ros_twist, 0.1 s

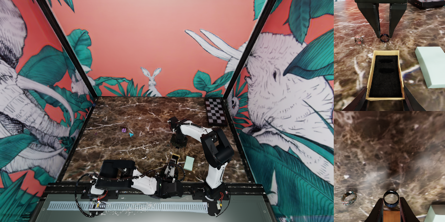R 260 -133 30, -5 2 -100, -32 -95 -1, 21. L 138 -97 19, 86 -30 -42, -33 -94 0, 46. Camera -132 -54 874, 64 0 -77, 1 -100 1

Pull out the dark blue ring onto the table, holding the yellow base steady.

right_twist: {linear: {x: 0.002, y: -0.003, z: 0.000}, angular: {x: 0.00, y: 0.00, z: 0.00}}
right_gripper: {position: 0.017}
left_twist: {linear: {x: -0.007, y: 0.010, z: -0.021}, angular: {x: 0.16, y: 0.07, z: -0.04}}
left_gripper: {position: 0.041}
